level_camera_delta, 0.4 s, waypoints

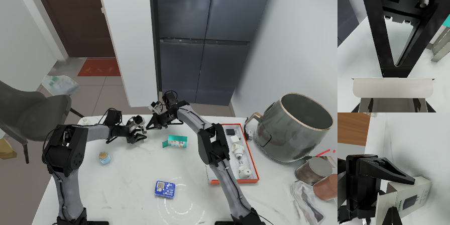R -115 758 532, -84 53 -14, 47 82 33, 0. L -143 797 524, 79 55 27, 33 -1 -94, 53. Camera 846, -1 77 64, 100 1 0

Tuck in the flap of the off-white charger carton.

R493538490498499496500 L500500500500500500497
